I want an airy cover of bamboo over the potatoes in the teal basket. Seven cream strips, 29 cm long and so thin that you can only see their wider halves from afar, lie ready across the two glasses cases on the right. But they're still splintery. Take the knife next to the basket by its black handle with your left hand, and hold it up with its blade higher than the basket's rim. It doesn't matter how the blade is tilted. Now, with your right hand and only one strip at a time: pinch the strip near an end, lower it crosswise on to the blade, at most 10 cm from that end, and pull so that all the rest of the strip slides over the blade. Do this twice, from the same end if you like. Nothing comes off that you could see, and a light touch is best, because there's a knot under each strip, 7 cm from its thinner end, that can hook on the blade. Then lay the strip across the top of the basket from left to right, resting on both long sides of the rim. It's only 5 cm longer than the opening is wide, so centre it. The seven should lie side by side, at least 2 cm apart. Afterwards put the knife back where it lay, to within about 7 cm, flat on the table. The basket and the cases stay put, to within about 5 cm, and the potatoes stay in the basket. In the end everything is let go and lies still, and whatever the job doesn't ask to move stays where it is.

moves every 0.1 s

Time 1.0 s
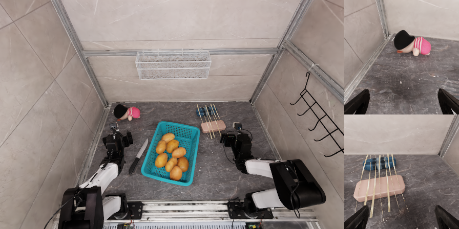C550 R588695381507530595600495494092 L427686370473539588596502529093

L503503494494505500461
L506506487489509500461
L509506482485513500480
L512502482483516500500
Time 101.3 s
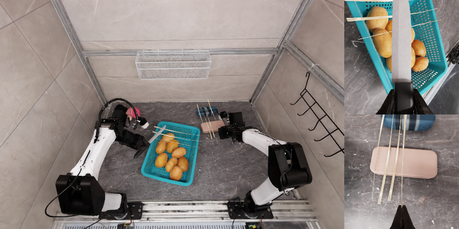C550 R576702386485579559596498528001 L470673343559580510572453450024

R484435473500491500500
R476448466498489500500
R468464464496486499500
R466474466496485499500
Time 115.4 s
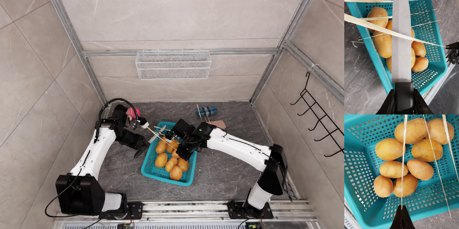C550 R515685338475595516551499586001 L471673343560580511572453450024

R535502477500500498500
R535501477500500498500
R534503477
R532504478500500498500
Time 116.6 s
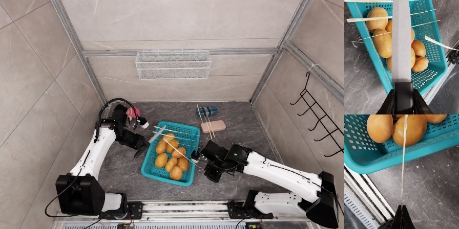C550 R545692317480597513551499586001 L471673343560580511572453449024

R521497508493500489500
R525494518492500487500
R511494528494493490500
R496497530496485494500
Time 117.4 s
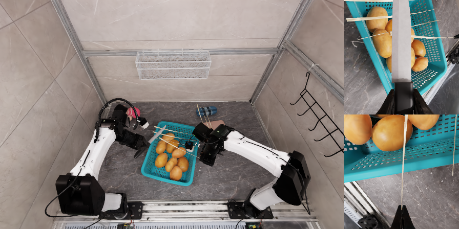C550 R543692335493600505537497593001 L471673343560580510572452450024

R480498529499481501500
R483498525499483501500
R485498523499484501500
R488498518498486500500
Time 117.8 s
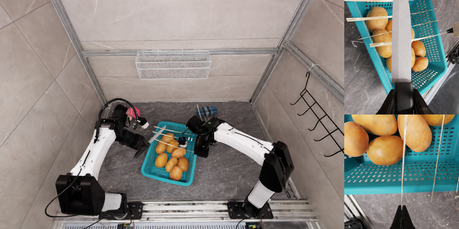C550 R536693344492600505522497597001 L471673343560580510572452450024

R492498512498489500500
R496503506497492499500
R500506502497495498500
R501508501497497498500
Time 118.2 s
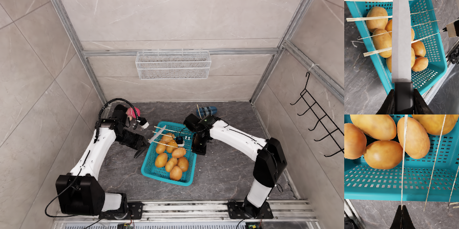C550 R534694347493600504516497599001 L471673343560580510572452450024

R500507502497497498500
R500507502498498498500
R499508503498498498500
R499507504499498498500
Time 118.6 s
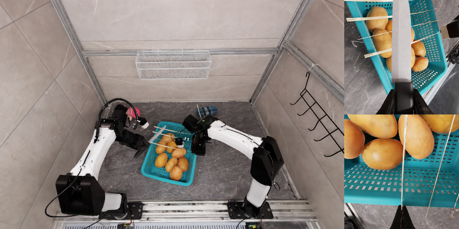C550 R534697347495600502515499599001 L470673343560580510572453450024

R499505504
R500502503
R500499503
R500499503
R500499502
R500499502
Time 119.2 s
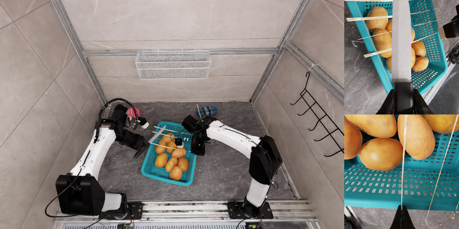C550 R534698347496600502514499599001 L470673343560580510572453450024

hold
hold
hold
hold
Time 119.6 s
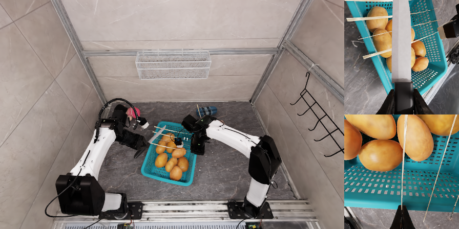C550 R534697348496600502513498599001 L470673343560580510572453450024

R502500499
R502500499
hold
hold
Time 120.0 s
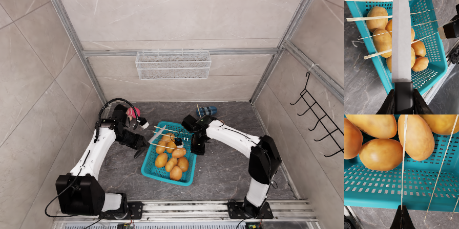C550 R534697348496600502513499599001 L470673343560580510572453450024

hold
R500500500500500500518
R500500500500500500518
R500500500500500500511
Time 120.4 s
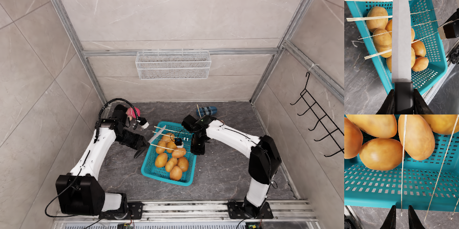C550 R534697347496600502513499599018 L470673343559580510572453450024

hold
hold
hold
R501482501500500503500
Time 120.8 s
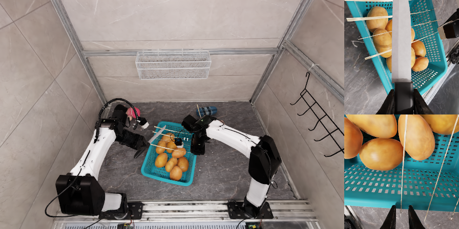C550 R534697347496600502513499599018 L470673343559580510572453450024

R501464502501500506500
R509465510503507508500
R517474513504514510500
R525486516505520510500
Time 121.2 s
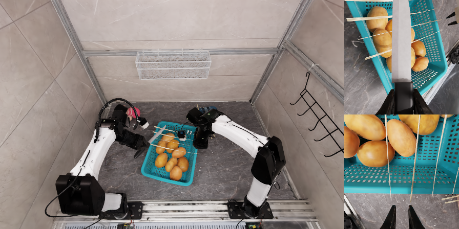C550 R538689353491599506521496598018 L470673343559580510572453450024

R526494520506523510500
R523499524507524511500
R521499527508524512500
R520498529510525513500
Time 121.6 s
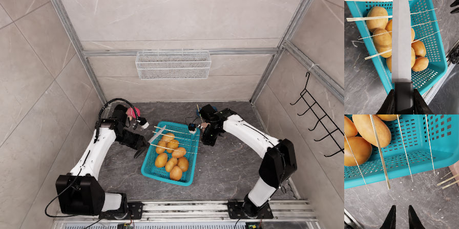C550 R548690359487598512544494589018 L470673343559580510572453450024

R520496531511525514500
R519495532512525514500
R519495533512525514500
R519495533512525513500
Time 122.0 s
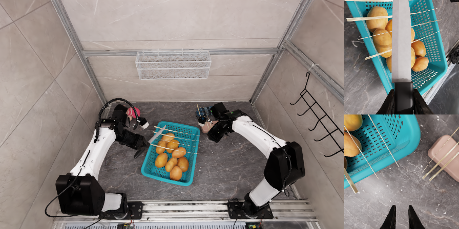C550 R558692367484596524566493574018 L470673343559580510572453450024

R519495534512525513500
R520494535513525513500
R521493535513525513500
R519496534514525513500
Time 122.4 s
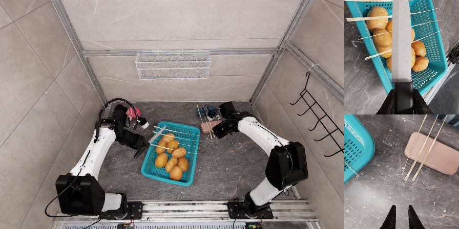C550 R566694376484593534584494554018 L470673343559580510572453450024

R517500534514525513500
R510512531513524510500
R504519529513522508500
R501523527511520505500
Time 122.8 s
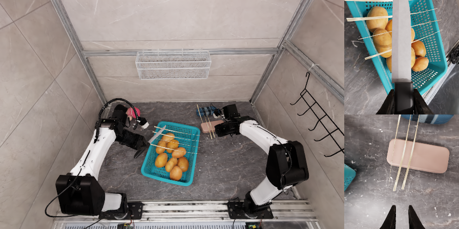C550 R570700382486589544594497534018 L470673343559580510572453450024

R500524524510517504500
R498519522509514503500
R496514518509511503500
R495510516509509502500
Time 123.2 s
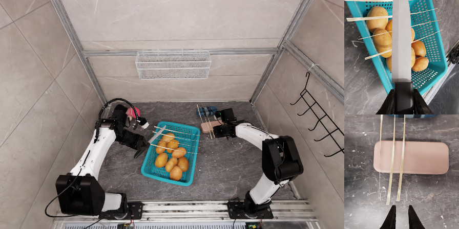C550 R571708386491587548598497522018 L470673343559580510572453450024

R495509513508508502500
R495508511507507502500
R495507510506506502500
R496507508506505501500
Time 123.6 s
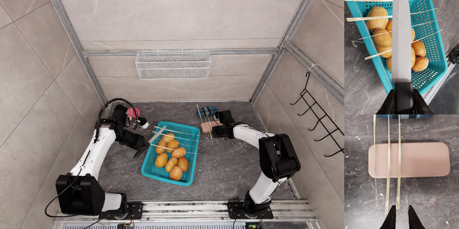C550 R571711388494586551599497516018 L470673343559580510572453450024

R495507507505505501500
R495507506505504501500
R495504506505503501500
R496502505505503501500
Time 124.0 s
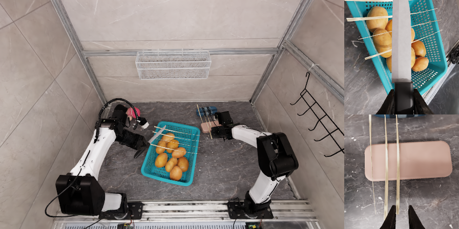C550 R571713388496585552599497513018 L470673343559580510572453450024

R496500504504502501500
R496500503504502501500
R495501503504501501500
R495501503504501501500
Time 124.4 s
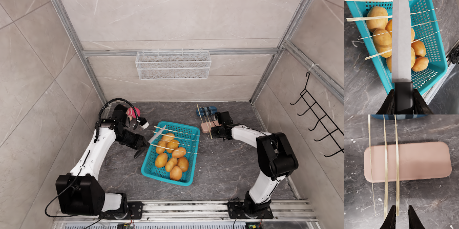C550 R571713389496585553599497512018 L470673343559580510572453450024

R496500503503501501500
R498499503
R500499502
hold
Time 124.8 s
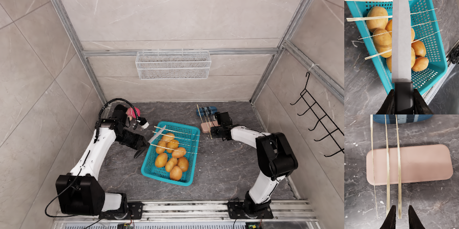C550 R570713390496583555599498511018 L470673343559580510572453450024

hold
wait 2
R499506501
R499511502
R499514503
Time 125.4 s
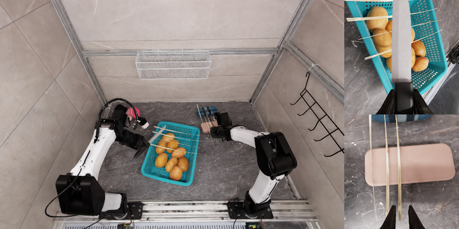C550 R570715390496584555599498511018 L470673343559580510572453450024

R499510502
R499506503
R499504503
R499507502
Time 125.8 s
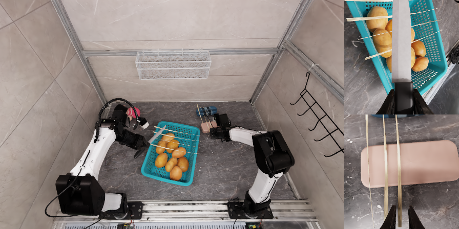C550 R570717390496584555599498511018 L470673343559580510572453450024

R499510501
R499510501
R499506501
R499502501
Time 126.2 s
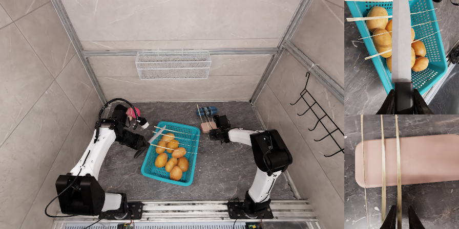C550 R570721390496584554599497511018 L470673343559580510572453450024

hold
hold
hold
hold
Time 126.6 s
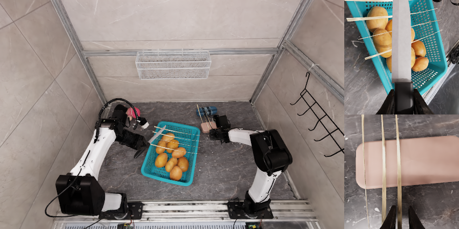C550 R570720390496583555599498511018 L470673343559580510572453450024

hold
R500500500500500500482
R500500500500500500482
R500500500500500500495
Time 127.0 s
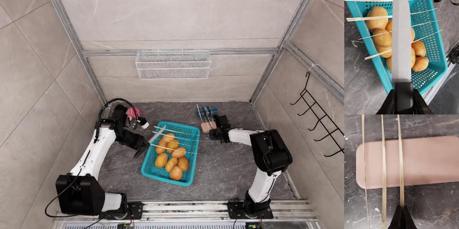C550 R570720390496583555599498511004 L470673343559580510572453450024

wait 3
R502487500502500500497
R504474500504500501497
R503452494505498501497
R502433488505496501497
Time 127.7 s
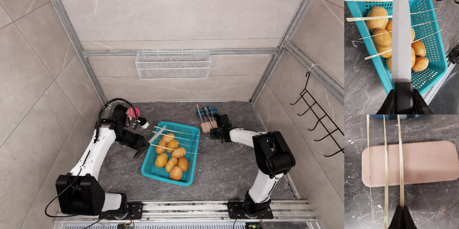C550 R570714390495582557599498511004 L470673343559580510572453450024

R500423483504495500497
R499423481503493500497
R491433477501491500497
R483444470498489499497
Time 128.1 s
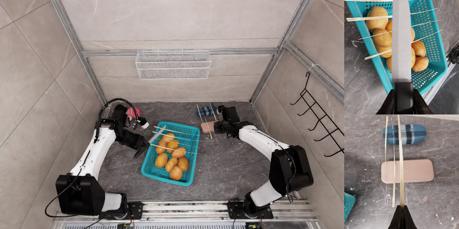C550 R569691386492578562599498515004 L470673343559580510572453450024

R472462466496486499497
R467473465496485498497
R468480467497485499497
R468481469498486499497
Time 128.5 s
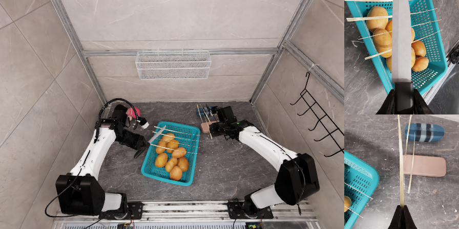C550 R558686376485581557596497529004 L470673343559580510572453450024

R467478472499486500497
R465477472500486500497
R477479481501490500497
R477479480501490501497
